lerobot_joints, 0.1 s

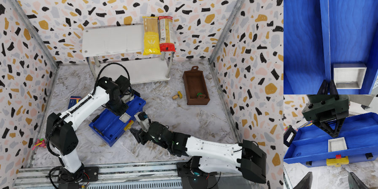R joints 65 63 32 3 12 20, 182 1 168, 57 69 -45, 69 -69 -21, 57. L joints -37 105 94 -77 4 4, 270 81 145, -1 -10 -99, -67 -74 8, 6. Camera -121 -12 949, 53 -3 -85, -5 -100 0
{"right_j1.pos": 64.7, "right_j2.pos": 62.8, "right_j3.pos": 32.4, "right_j4.pos": 3.0, "right_j5.pos": 12.3, "right_j6.pos": 20.0, "right_grip.pos": 60, "left_j1.pos": -37.3, "left_j2.pos": 104.6, "left_j3.pos": 94.0, "left_j4.pos": -76.7, "left_j5.pos": 4.3, "left_j6.pos": 4.2, "left_grip.pos": 6}

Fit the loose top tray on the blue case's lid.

{"right_j1.pos": 63.8, "right_j2.pos": 64.8, "right_j3.pos": 32.1, "right_j4.pos": -1.1, "right_j5.pos": 11.5, "right_j6.pos": 13.3, "right_grip.pos": 61, "left_j1.pos": -37.3, "left_j2.pos": 104.9, "left_j3.pos": 93.6, "left_j4.pos": -77.8, "left_j5.pos": 4.4, "left_j6.pos": 4.8, "left_grip.pos": 0}
